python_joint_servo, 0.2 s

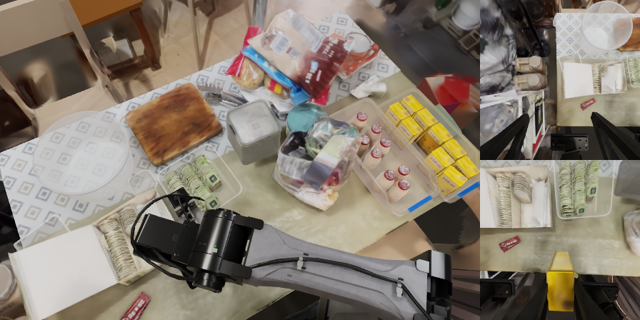R joints 46 82 80 -78 12 42, 212 -66 195, 26 0 -97, 5 -100 2, 30. L joints 13 78 100 -84 6 12, 280 291 306, 47 1 -88, 1 -100 -1, 92. Camera 76 -56 828, 38 -21 -90, -48 -88 0
right.servo_j([0.798, 1.425, 1.399, -1.353, 0.204, 0.730])
right.gripper.move(0.030)
left.servo_j([0.232, 1.354, 1.744, -1.469, 0.112, 0.203])
left.gripper.move(0.092)

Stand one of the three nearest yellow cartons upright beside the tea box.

right.servo_j([0.916, 1.508, 1.506, -1.288, 0.271, 0.887])
right.gripper.move(0.019)
